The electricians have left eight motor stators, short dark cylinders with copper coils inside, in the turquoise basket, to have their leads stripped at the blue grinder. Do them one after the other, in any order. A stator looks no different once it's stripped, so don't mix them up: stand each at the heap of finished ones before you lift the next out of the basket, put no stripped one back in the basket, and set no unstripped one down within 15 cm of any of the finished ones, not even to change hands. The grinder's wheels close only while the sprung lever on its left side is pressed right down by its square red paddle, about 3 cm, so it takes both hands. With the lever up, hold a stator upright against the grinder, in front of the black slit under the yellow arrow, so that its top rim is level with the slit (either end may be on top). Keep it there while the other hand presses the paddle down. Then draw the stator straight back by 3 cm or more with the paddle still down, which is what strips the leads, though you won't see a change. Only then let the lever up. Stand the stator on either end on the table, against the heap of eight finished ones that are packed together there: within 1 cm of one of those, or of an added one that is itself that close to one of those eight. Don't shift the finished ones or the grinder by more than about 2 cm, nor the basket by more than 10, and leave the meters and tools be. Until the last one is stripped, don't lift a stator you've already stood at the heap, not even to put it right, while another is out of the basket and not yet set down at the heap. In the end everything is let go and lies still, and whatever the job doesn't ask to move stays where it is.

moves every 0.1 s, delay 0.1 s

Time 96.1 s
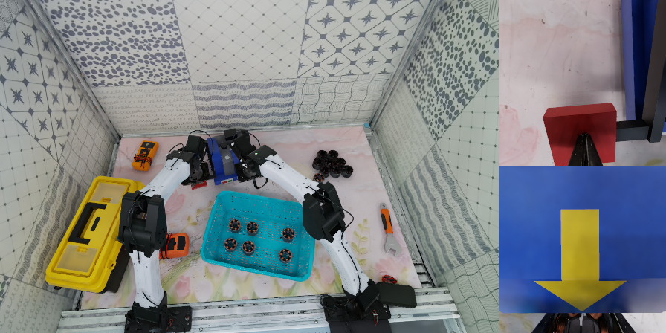C556 R492732400489591539597501526043 L443734397494594533598499519002

L501544496494501501500
R504502493497500497490 L501544496494501501500
R507503485494500495490 L501543496494501501500
R509503477491500493490 L501543496494501501500
R508502470488500493490 L501544496494501501500
R505499466487499494490 L501544496494501501500
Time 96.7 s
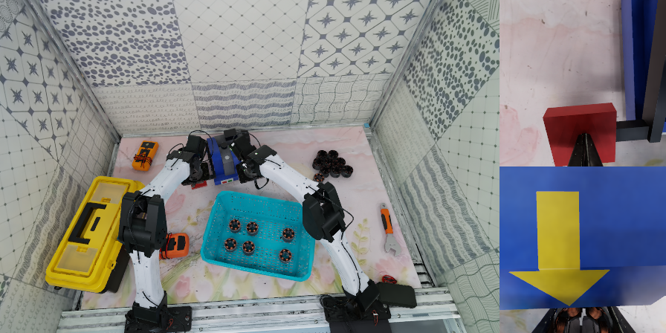C556 R494732398494592538597496525043 L443734397494594533598499519002

R503499464487499495490 L501543496494501501500
R501498466488499496490 L501543496494501501500
R501496469489499496490 L501544496494501501500
R506482478494500500490 L501544495494501501500
